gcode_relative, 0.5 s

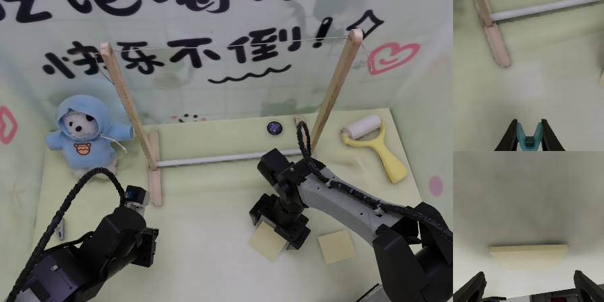R 198 -133 32, -26 22 -94, -67 -74 1, 93. L 200 144 131, 47 -27 -84, -29 -95 15, 26. Camera 32 -18 852, 43 -2 -90, -7 -100 -1

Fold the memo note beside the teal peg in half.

T1 G91 G1 X0.0 Y0.0 Z0.0 A0.0 B0.0 C0.0 S93.2
T2 G91 G1 X-18.2 Y-60.3 Z8.3 A-2.9 B-9.7 C-4.2 S24.0
